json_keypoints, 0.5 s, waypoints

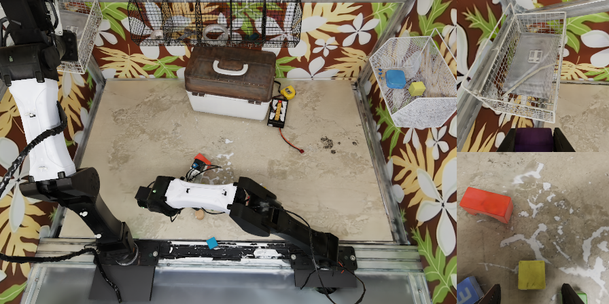R 205 85 67, 59 -32 -74, -45 -89 2, 53. L 438 418 464, 80 38 -47, 24 -91 -34, 29. Camera -134 -34 925, 48 3 -87, 2 -100 -2
{"right": {"points": [134.9, 123.7, 156.3, 221.8, 117.7, 66.2, 188.8, 53.0, 67.9]}, "left": {"points": [341.9, 372.6, 519.9, 443.3, 396.2, 455.5, 431.8, 440.4, 471.8]}}

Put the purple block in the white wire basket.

{"right": {"points": [146.3, 117.3, 118.2, 233.7, 112.4, 28.2, 199.9, 46.9, 29.1]}, "left": {"points": [403.1, 404.2, 499.5, 506.7, 452.6, 461.7, 499.1, 469.9, 468.4]}}
